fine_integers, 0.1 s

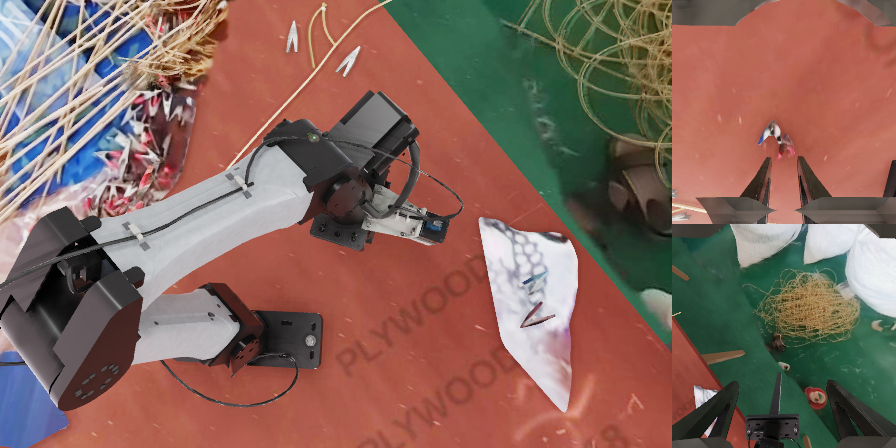R 276 -357 326, 51 -1 -86, -1 -100 0, 92. L 159 160 30, 1 0 -100, -96 28 -1, 29. Camera 2 -4 844, 17 23 -96, 5 -97 -23
27609,-35687,32649,30245,-158,8308,9220,15865,16017,2961,-18829,25089,-99,2873

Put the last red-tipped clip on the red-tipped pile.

27613,-35680,32671,30246,-169,8323,9220,15656,16203,2387,-18840,25105,262,2914
